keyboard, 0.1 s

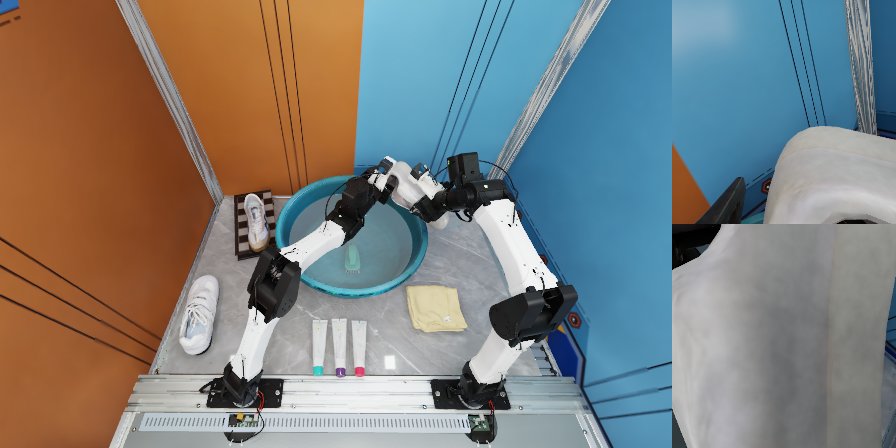R 252 594 566, -31 75 59, 76 -18 62, 65. L 159 546 660, 59 -12 80, 79 25 -55, 51. Camera 882, 0 77 64, 100 0 0

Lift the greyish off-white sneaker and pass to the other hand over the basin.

R> a2 r1 x39 L> d1 s1 x41
